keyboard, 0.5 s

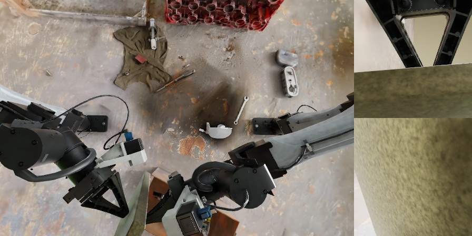R -63 338 -135, -90 -11 -41, -42 0 91, 0. L -110 342 -122, 68 11 -73, 7 -99 -8, 0. Camera 715, -2 99 16, 100 2 0

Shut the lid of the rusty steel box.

R> d52 f8 s24 i1 q5 l2
